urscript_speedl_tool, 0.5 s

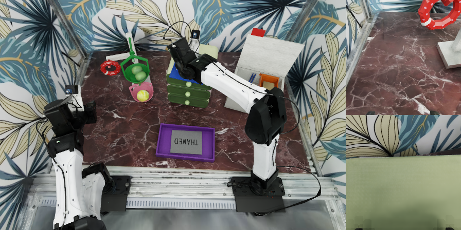R 69 597 597, 18 53 83, 97 3 -23, 69. L -348 634 398, -7 48 87, 100 2 7, 45. Camera 844, -2 88 48, 100 2 0

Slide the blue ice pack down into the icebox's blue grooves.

speedl(in_tool([0.040, 0.003, -0.029, -0.01, -0.03, -0.05]), a=5) # right
rq_move(54) # right
speedl(in_tool([0.000, 0.000, 0.000, 0.00, 0.00, 0.00]), a=5) # left
rq_move(125) # left
